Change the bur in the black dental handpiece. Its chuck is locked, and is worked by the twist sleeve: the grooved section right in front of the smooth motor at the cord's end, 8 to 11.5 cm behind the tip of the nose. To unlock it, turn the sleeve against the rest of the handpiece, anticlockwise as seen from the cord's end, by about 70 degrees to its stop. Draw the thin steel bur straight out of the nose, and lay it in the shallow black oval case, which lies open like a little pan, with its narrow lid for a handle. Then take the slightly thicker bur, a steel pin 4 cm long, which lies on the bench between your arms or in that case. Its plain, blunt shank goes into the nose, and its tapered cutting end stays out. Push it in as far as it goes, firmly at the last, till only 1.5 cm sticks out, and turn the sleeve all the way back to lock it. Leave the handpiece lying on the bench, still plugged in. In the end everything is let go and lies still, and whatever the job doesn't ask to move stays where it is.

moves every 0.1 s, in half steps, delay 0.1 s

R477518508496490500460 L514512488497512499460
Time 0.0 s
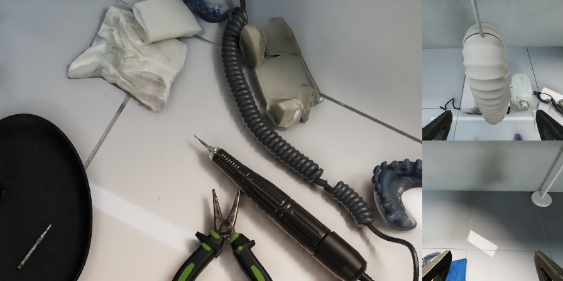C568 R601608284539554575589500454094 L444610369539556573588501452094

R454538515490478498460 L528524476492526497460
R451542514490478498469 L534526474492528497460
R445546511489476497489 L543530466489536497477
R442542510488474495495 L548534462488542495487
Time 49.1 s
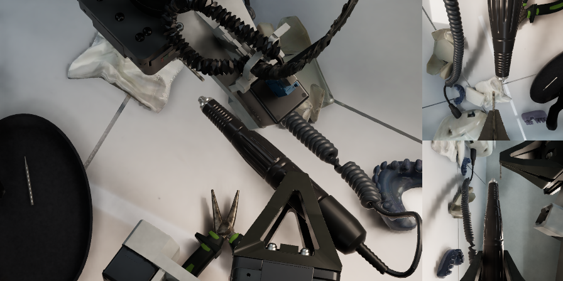C568 R519662308516510598502400509023 L498662333499600500426500433001

R503494505 L496496505
R499496503 L496496505
R498496501 L496496502
R498496501
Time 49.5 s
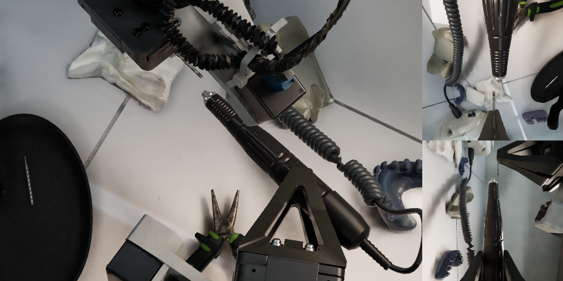C568 R520662308516510598503400509023 L498662334500600500426500433001

R498496501
R498496501
R498496501
R498496501
R498496501
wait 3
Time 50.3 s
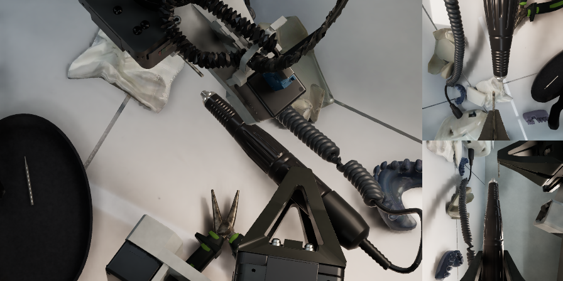C568 R519662308515510598503400509023 L498662334500600499425500434001

hold
hold
hold
hold
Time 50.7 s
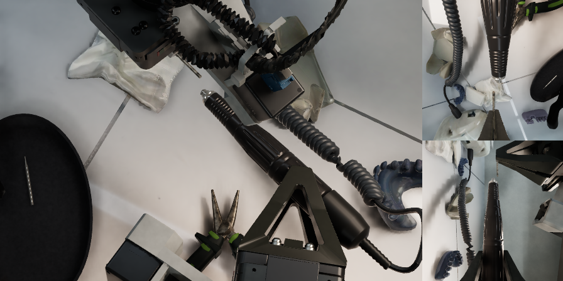C568 R519662308515510598503400509023 L497662334499600499425499434001

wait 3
L499504498
L496508497499498498500
L495510496
L495512494
L495512494
L497510495
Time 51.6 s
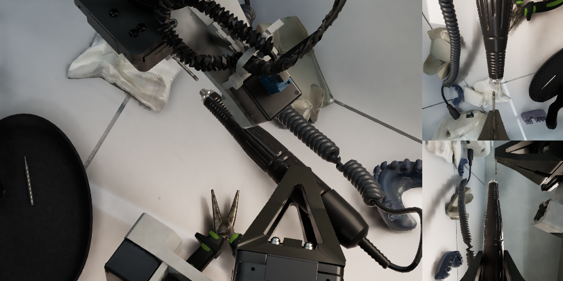C568 R519662309515510598503400509023 L497663333498600498425498434001

L501506497
L503506496
L504504498
L504504498
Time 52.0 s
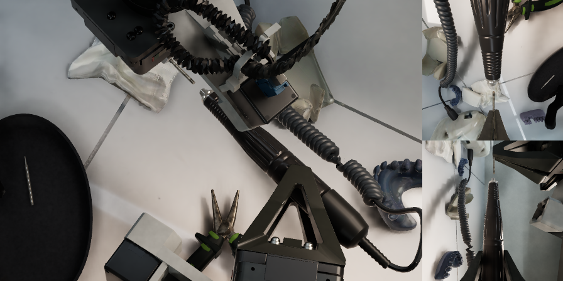C568 R519662309515510598503400509023 L496663333498600498425497434001

L504502498
L506502499
L504502500
L504502500
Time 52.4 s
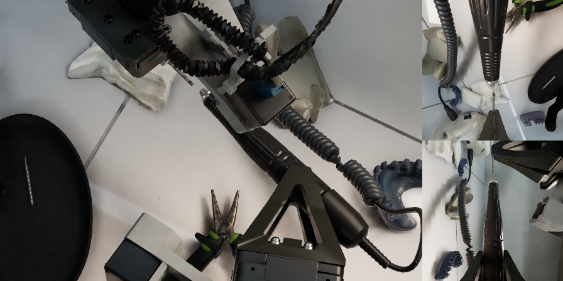C568 R519662309515510598503400509023 L496663333500600499426499433001

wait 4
L499500498
L501498497
L502498495
L503498494
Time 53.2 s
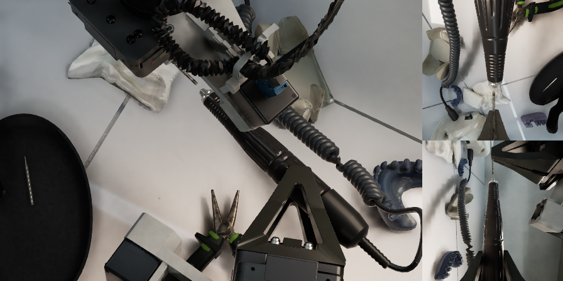C568 R519662309515510598503400509023 L497663333500600499426499432001

L506498490
L508498489
L510498488
L511498487
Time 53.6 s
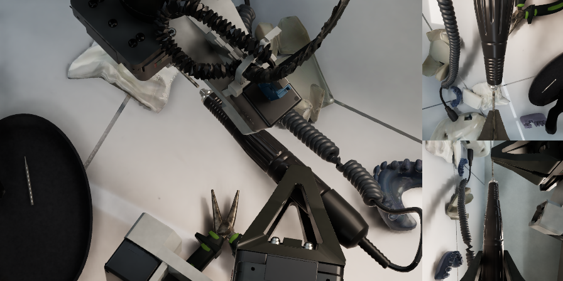C568 R519662309515510598503400509023 L497663332500600499426499432001

L511498490
L508498494
L508498498
L508498498
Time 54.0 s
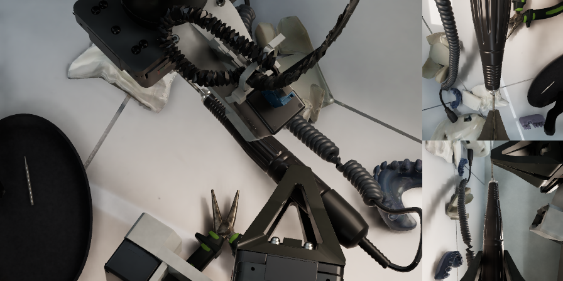C568 R519662309515510598503400509023 L498663331500600499427499432001

L508498498
L508498498
L506498499
L504500498
hold
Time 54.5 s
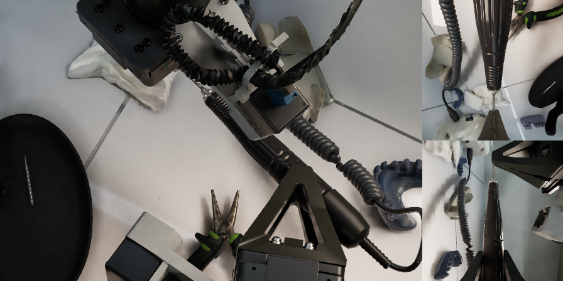C568 R520662309516509598504400509023 L498663331501600499426501432001

L499504498
L499504498
L499504498
L497504499
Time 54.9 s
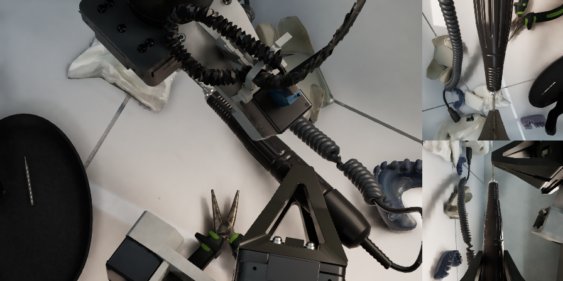C568 R520661309516509598504400509023 L499663331501600499426500433001

L497504499
L496504500
L496504500
L496504500
L496504500
L496504500
L496504500
L497504499
L498502501
L498502501
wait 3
L503500496
L507500492
L511500487
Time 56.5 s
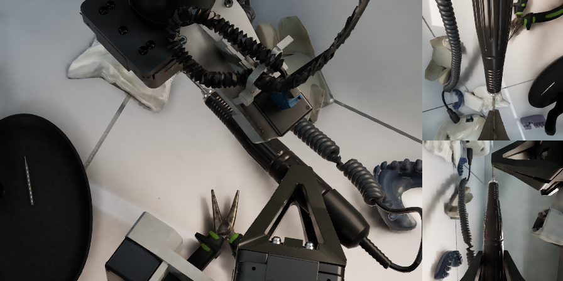C568 R519662309516510598503400509023 L499663331500600499426499433001

L516500483
R494498501502496504490 L526496475497502495500
R488494504503494505490 L535494473495502491500
R476490506504490507490 L550490463491504482500
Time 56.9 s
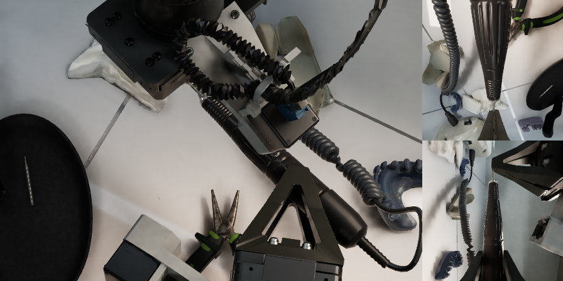C568 R519662309514510598502401510023 L500664328499600498426498433001

R467486506506486511490 L560486460488506477500
R468486508506486511490 L558486461488506477500
R462482509506484512490 L567482456486508473500
R454480511507480514490 L573480449482510469500
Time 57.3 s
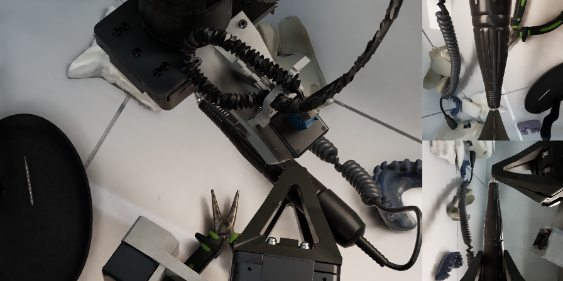C568 R519662309514510598502401510023 L501664327500600497427498432001

R447478512507476514490 L579478443480512465500
R446478512507476514490 L582478442479512464500
R441476513508474516490 L587476437478512462500
R437474513508472516490 L592474434475514461500
R432474513509470518490 L595472431474514459500
R428472513509468518490 L599470426473516456500
R424470515509466518490 L604468423472516454500
R424470515510466520490 L605468421471516452500
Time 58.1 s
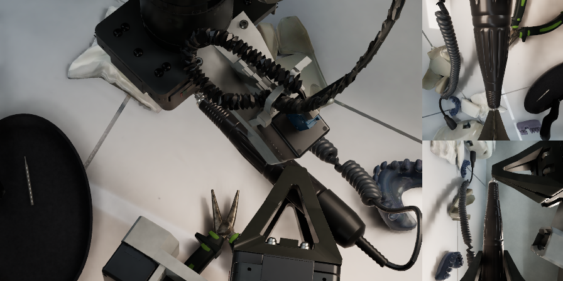C568 R519662309514510598502401510023 L501664327499600497427497432001

R424470515510466520490 L605468421471516452500
R423470513510466520490 L605468421471516452500
R424470515510466520490 L606468422471516452500
R424470515510466520490 L604468423471516452500
R424470515510466520490 L603468422471516452500
R424470515510466520490 L605468421471516452500
R423470513510466520490 L604468423471516452500
R423470513510466520490 L606468422471516452500
R443474512508474516490 L586474440478514462500
R458480510506482512490 L570480452484510470500
R460480510506482512490 L567482456485510472500
R471484508506488511490 L554484465488508477500
R480486508505492509490 L544486473493508481500
R486488507505494509490 L538488478494506485500
R491488505504496507490 L532490483495506487500
R496490505505498506490 L529490487498504488500
R497492504505500504490 L525492492499504489500
R501492502505502504490 L521492493501504493500
R504492500505504504490 L517492498502504495500
R509494500504504503490 L512494501504504495500
R507494501504504503490 L510494502505504497500
R507494501504504503490 L510494502505502497530
R506494499504504503490 L510494502504502495530
R506496499 L510494502504502495519
R506500499 L511494503
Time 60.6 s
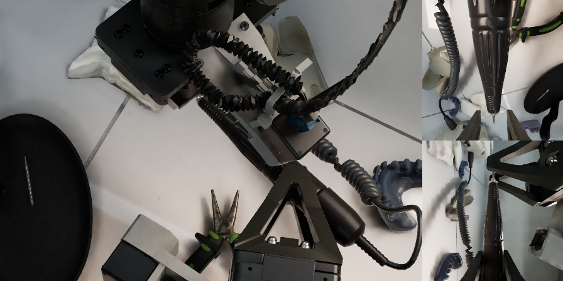C568 R519662309514509599504400509023 L501664327499600497427497432030

R508502498 L511492503
R508504498 L509494504
R508504498 L509494504
R506504499 L508494507
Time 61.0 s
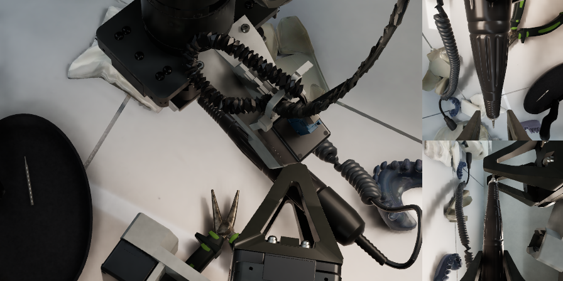C568 R518661309514509599504400508023 L501664326499600497427497432030

R506502499 L508494507
R506502499 L507494505
R504502500 L506494503
L504496503
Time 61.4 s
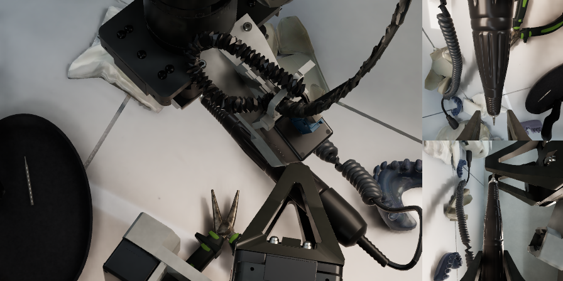C568 R519662309515509598504400508023 L502664327500600498427499432030

L503496501
L502496499
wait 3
L496498502497500499483
L494496505497498499483
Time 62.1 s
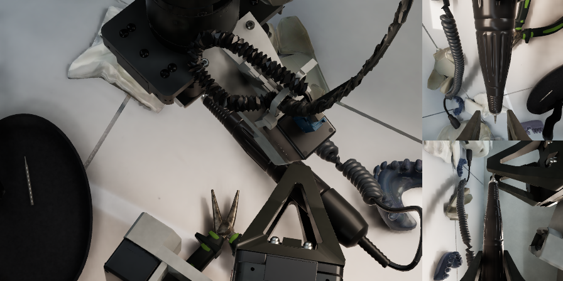C568 R519662309515509598503400508023 L502663327500600499426499432022

L494498505497498499490
L495498503
L495496503497500499488
L495496503497500499488
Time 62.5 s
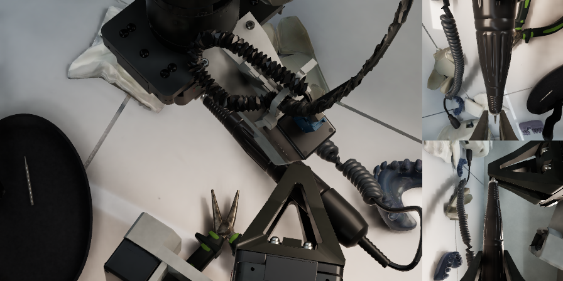C568 R519662309516509598503400508023 L502663327500600499426499432007

L495498503497500499494
L495496503497500499495
L495496503497500499495
L496498502
L496498502
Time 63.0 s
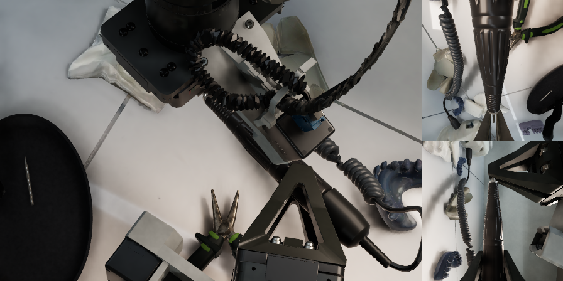C568 R519662309516509598503400508023 L502663327501600498426499433006

L496498502
L496498500
L496498500
L496498500
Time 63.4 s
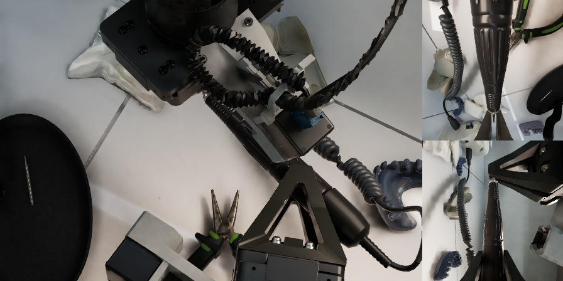C568 R520662309516509598504400508023 L502663327501600497426499433006

L496498500
hold
L496502497
L496502497
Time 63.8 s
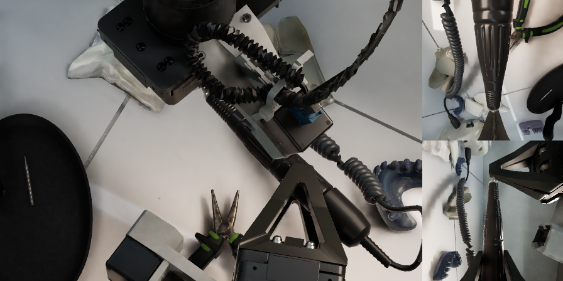C568 R520661309516508598504400508023 L502663328501600497426499432001

L500500500
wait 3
R491500500498496501490 L510498493498500496500
R483498502499492503490 L519498485494502492500
R469496505500486504490 L535494473490504485500
R458492506501480506490 L551490460484506479500
R456492507501480506490 L550490463484506477500
R448488509502476508490 L559486453480508474500
R439486509503472510490 L568484444477510469500
R434484512503468510490 L574480439474510466500
R432484513504468512490 L578480437473510465500
R428482513504466512490 L582478433472512463500
R425482512504464512490 L587476428471512461500
R421480512505462513490 L590474426467512458500
R416478512505460513490 L595472422466514457500
R412478512505458513490 L599470417465514455500
R410478513506456515490 L603470415464516453500
R410476513506458515490 L601470416464516453500
R410476513506458515490 L601470416464516453500
R410476513506458515490 L601470416464514453500
R410476513506458515490 L601470416464514453500
R410476513506458515490 L601470416464516453500
R410476513506458515490 L601470416464516453500
R410476513506458515490 L601470416464516453500
R410476513506458515490 L601470416464514453500
R430482512504466512490 L580478434472510463500
R446488510503474510490 L564484449478508471500
R449488511502476508490 L561486453479508473500
R459490508501480506490 L548488462484506479500
R470494507501486506490 L539492471486504482500
R476496506500488504490 L531494477489502488500
R482496505499490503490 L524496481492502488500
R486498503499492503490 L519496485494502492500
R488498502499494503490 L517498489495502494500
R491500500498496501490 L512498494497500495500
R496500500 L509498495498500496500
R499500498499500498490 L504500498499500498500
R501502497 L502500499500500500500
L502500499500500500530
L501500497500500500530
L501500497500500500519
hold
hold
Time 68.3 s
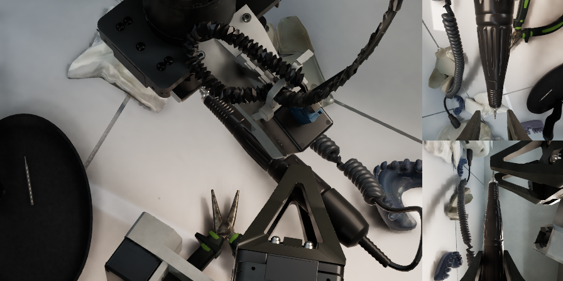C568 R520662309515509598503400509023 L502663328502600497426499432030

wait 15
L504502495486498494500
L507502492473494487500
L511502487459494481500
L512504485452494477500
L518506477449496472500
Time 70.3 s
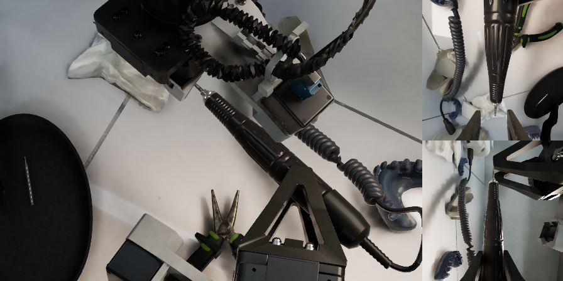C568 R520662309515509598503400509023 L502662328507598484431494428030

L521506471449498470500
L523504470448498469500
L526502473447498467500
L526504473445498468500
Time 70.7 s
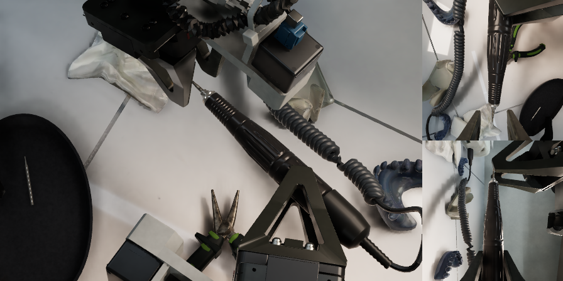C568 R520662309515509598503400509023 L503662326520591463433485427030

L526506473445498468500
L524512472444498470500
L522514473444498470500
L523512475443498469500
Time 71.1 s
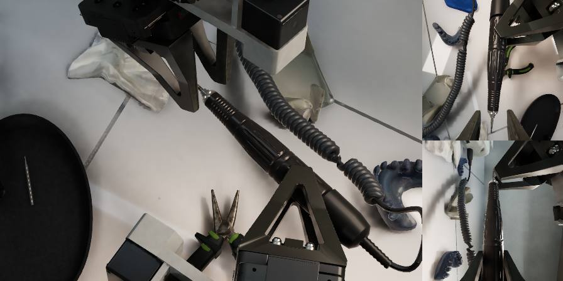C568 R519662309515509598503400509023 L504662324532577445434477429030

L524508476443496469500
L522506477442494467500
L520504478442494467500
L516502483457496473500
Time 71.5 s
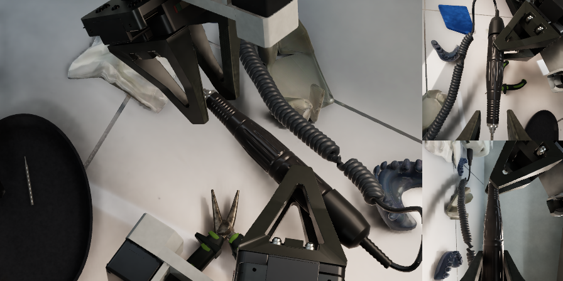C568 R519662309515509598503400509023 L506663321542557429433468434030

L514500488472498481500
L508500489482498487500
L505504493486498491500
L503506494487498493500
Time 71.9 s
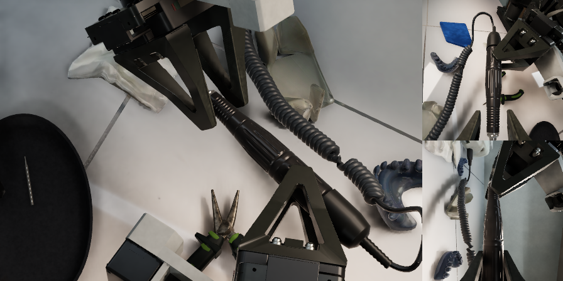C568 R519662309515509598503400509023 L508662320546549426431466436030

L504508495490500494500
L503510496491500496500
L502510499495500498500
L500504500
